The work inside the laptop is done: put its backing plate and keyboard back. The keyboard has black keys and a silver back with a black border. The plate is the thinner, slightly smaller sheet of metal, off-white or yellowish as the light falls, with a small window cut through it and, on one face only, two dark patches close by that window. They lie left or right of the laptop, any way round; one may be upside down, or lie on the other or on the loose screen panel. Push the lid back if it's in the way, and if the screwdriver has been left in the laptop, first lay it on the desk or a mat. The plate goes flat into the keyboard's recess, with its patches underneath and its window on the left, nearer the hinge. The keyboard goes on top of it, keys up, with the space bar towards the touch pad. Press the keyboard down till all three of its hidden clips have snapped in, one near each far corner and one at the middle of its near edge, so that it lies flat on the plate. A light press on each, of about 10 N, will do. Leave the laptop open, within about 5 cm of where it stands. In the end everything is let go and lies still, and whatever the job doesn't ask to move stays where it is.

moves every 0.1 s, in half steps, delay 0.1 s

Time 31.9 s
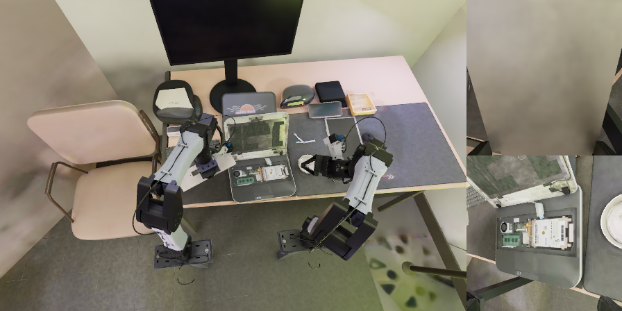C563 R561699338439570538578562510092 L470715345497600497547499412076

L647508525501530499500
L650510525504530496500
L650512525506530495500
L642518521506526495500
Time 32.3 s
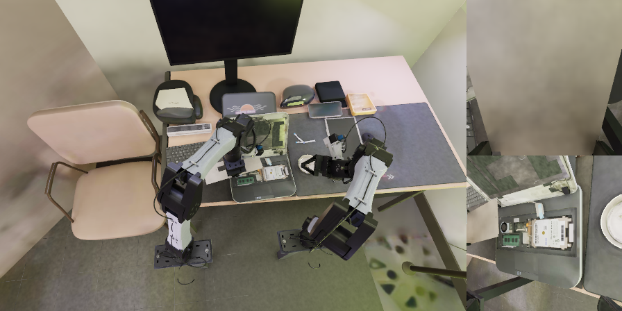C563 R561699338439570538578562510092 L495718348497600498527499404076

L633526521506522492500
L605538519506514492500
L583546518508508491500
L549544513503502495500
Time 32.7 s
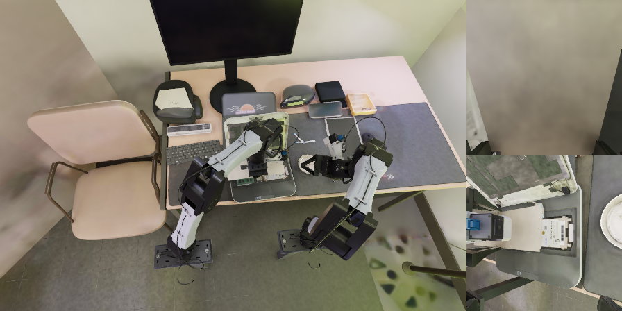C563 R561699338439570538578562510092 L515725349499600502511502401076

L526542509
L511534504
L503530500
L500522497496496501500
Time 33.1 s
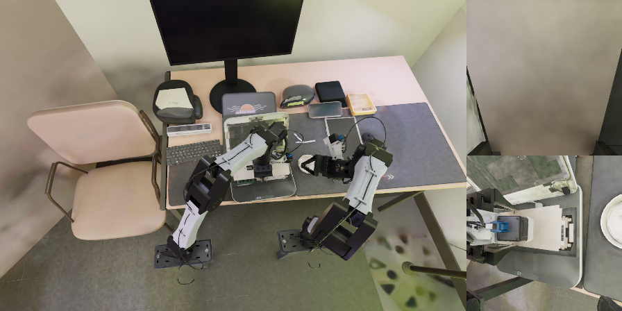C563 R561699338439570538578562510092 L520729351502600504509504401076

L501518499496496501500
L501516499496496501500
L501514499496496501500
L501514499496496501500
L501514499
L501514499
L501512499
L501512499
L501512499
L501512499
L501512499
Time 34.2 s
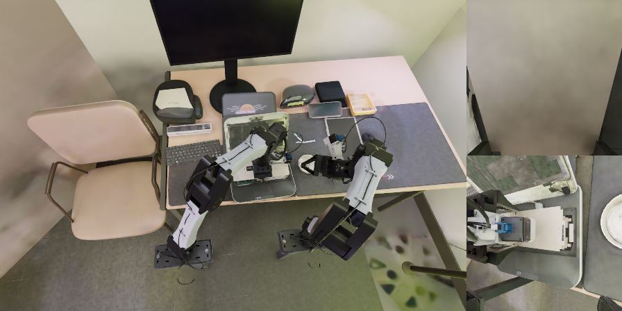C563 R561699338439570538578562510092 L520731351501600504509504400076

L503510500
L503504500
L504498502
L504496502
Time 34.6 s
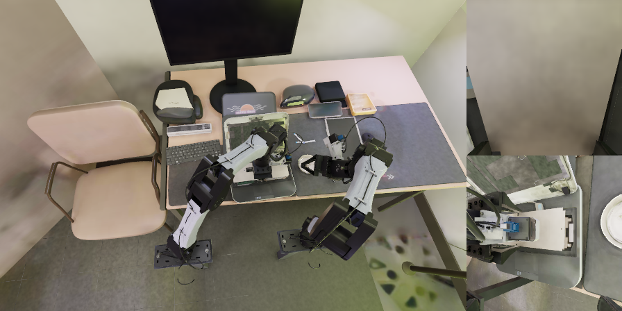C563 R561699338439570538578562510092 L520733350500600502510502401076

L504496502
L504496502
L504496502
L504496502
L504496502
L503496503
L503496503
L503496503
L503496503
L501500501503498500500
L503504500
L503510497504498502500
